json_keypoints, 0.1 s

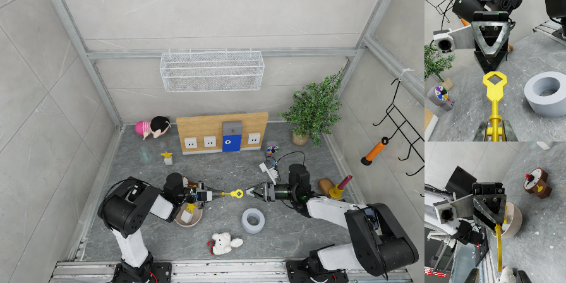R 238 -82 148, 9 98 -17, 49 -19 -85, 31. L 241 21 128, 3 -100 -5, -87 0 -50, 15. Camera -132 49 879, 65 0 -76, -1 -100 -1
{"right": {"points": [227.0, -199.9, 168.2, 225.6, -77.3, 169.5, 250.3, -87.1, 126.2]}, "left": {"points": [237.3, 140.8, 134.8, 226.1, 21.0, 119.5, 256.7, 21.1, 137.3]}}

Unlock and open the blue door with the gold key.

{"right": {"points": [227.0, -199.8, 168.2, 225.9, -77.3, 169.1, 250.0, -86.9, 126.6]}, "left": {"points": [237.7, 141.2, 138.4, 230.3, 21.3, 125.2, 254.6, 21.5, 139.8]}}
